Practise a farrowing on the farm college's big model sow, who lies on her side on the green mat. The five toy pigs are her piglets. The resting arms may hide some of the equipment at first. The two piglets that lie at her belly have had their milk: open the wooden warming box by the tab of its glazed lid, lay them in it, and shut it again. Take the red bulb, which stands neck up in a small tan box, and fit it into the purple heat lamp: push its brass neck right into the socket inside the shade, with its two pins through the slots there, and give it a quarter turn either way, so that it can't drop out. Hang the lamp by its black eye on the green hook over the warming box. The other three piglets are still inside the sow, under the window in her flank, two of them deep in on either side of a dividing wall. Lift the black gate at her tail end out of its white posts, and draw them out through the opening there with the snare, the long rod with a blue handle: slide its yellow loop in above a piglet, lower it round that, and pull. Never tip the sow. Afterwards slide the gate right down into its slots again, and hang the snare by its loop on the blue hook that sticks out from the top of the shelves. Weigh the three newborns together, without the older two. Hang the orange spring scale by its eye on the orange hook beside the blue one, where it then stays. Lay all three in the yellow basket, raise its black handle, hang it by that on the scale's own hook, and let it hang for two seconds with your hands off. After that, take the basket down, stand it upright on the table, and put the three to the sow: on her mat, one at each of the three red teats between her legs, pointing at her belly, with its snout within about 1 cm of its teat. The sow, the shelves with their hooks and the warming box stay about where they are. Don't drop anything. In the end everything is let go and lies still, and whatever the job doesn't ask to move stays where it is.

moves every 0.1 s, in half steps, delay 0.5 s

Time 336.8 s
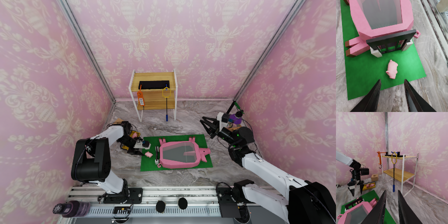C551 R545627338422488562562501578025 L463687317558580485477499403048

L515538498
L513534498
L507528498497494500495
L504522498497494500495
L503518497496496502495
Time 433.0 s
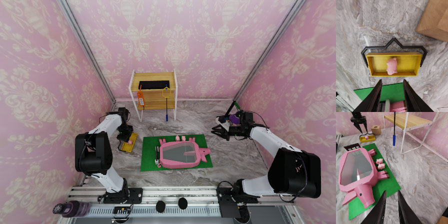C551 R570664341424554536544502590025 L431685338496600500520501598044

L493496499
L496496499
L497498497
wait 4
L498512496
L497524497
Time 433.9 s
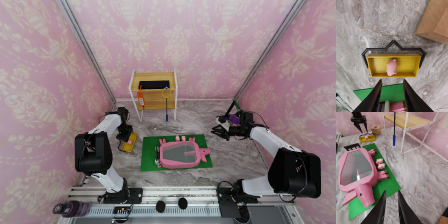C551 R570664341424554536544502590025 L430685338495600500519501598044

L496536496
L497548494
L497550494
L499546499
L499540501
L499538501
L497538500
L499536499
L500534497
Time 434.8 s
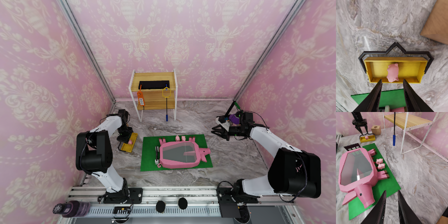C551 R570664341424554536544502590025 L429690337495600499518502598044

L500530497
L500524497
L501518496
L500514494497500500495
L500514492497500500495
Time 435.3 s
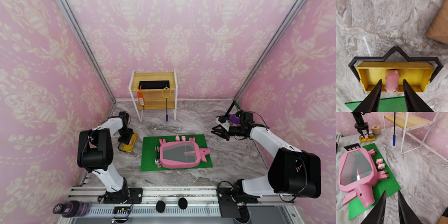C551 R570664341424554536544502590025 L429695338495600500518501598044

L500514492497502500495
L503512491497502500495
L503512491497502500495
L501512490497502500495
L503512491497502500495
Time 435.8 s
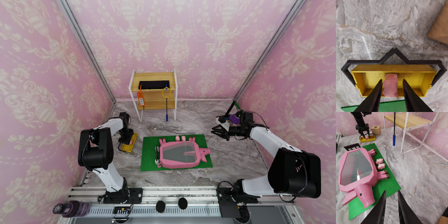C551 R570664341424554536544502590025 L429697339495600501518500598041

L503512491497502500495
L503512491497502500495
L503512491497502500495
L503512491499502499495
L503510491499502499495
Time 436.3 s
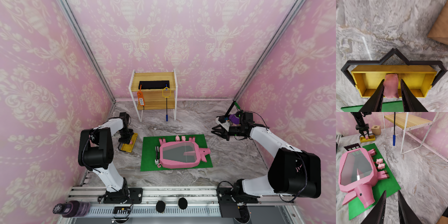C551 R570664341424554536544502590025 L429697339495600501518500598033

L503508494499502499495
L501506496499500499495
L501504496499500499495
L501504496499502499495
L501504496499502499495
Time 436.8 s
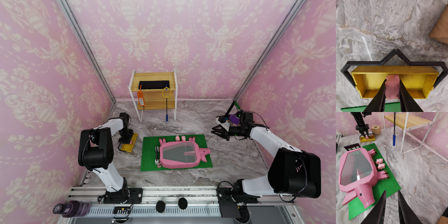C551 R570664341424554536544502590025 L429698338494600500518501598024

L501504496499502499495
L501504496499500499495
L503490494499502499509
L501474496
L505446494
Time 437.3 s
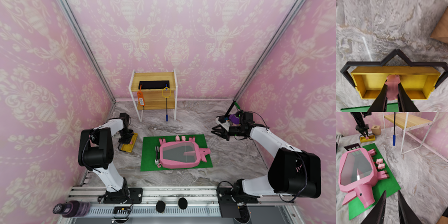C551 R570664341424554536544502590025 L429698338494600500518501598018

L510416495499506499500
L535410494501520499500
L560414488503534500500
L556442481500530500500
L563456476499536499500
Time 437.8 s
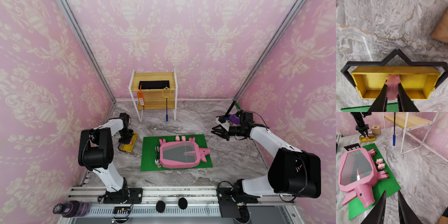C551 R570664341424554536544502590025 L429697338494600499518502598018

L566460479501540499500
L555462485501534499500
L567458486504540498500
L572458485503544497500
L556460489504536498500
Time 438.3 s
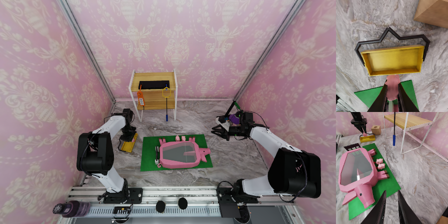C551 R570664341424554536544502590025 L436687337494600500530502595018

L566458493506540497500
L571458494506544497500
L581462498506552497500
L589466501504556496500
L585472505503558497500
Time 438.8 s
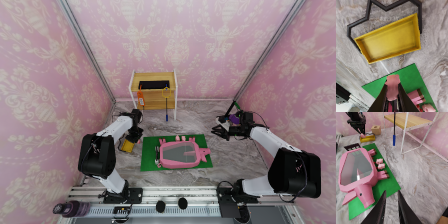C551 R570664341424554536544502590025 L448684334494600499551504586018

L581480507500558497500
L582490505499558499500
L582492505497558500500
L585492508499556499500
L587494515499554499500
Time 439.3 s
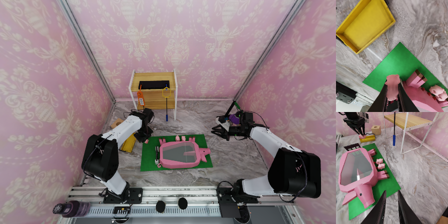C551 R570664341424554536544502590025 L463679334495600503574502567018

L586498519497548497500
L587504524497542497500
L563502515497530497500
L564504513497526497500
L567504516497526497500
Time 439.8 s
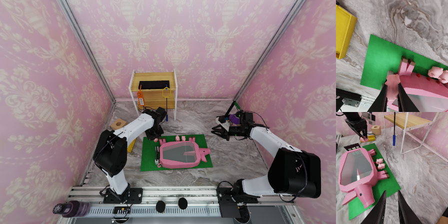C551 R570664341424554536544502590025 L479678336496600505593502538018

L559500516498520496500
L559506513497520497500
L550506508497518497500
L546502510497516497500
L535512503497514497500
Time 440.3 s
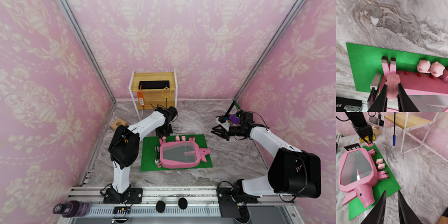C551 R570664341424554536544502590025 L493680341497600505598502517018

L527518498497512497500
L521516498497510497500
L520518499498508496500
L518520501498506496500
L517520499500506494500
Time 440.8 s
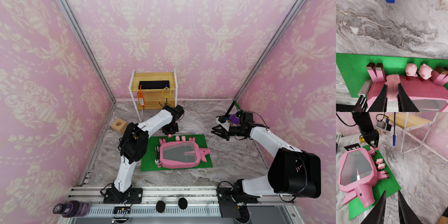C551 R570664341424554536544502590025 L502683345497600506600502508018

L514522497498506496500
L514524494498506496500
L515524495498504496500
L514522494498504496500
L513516495498504496500
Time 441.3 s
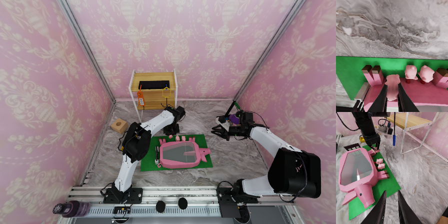C551 R570664341424554536544502590025 L503686346497600505600503506018

L513512495498504496500
L513508495498504496500
L513508495497504497500
L511508494497504497500
L511506494497504497500
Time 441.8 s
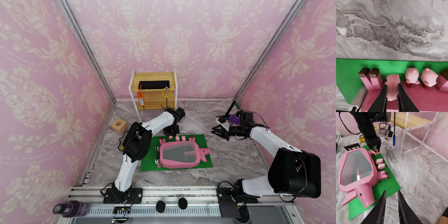C551 R570664341424554536544502590025 L504689346497600505600503505018

L511504494497504497500
L511504494497504497500
L511504494497504497500
L511504494497504497500
L511504494497504497500
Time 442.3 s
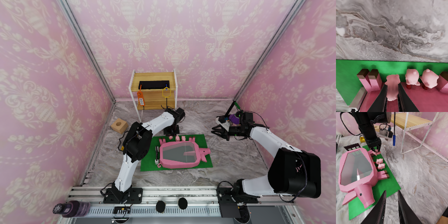C551 R570664341424554536544502590025 L504689346497600505600503505018

L511502494498504496500
L510500495
L507498498
L504498498
L504498498
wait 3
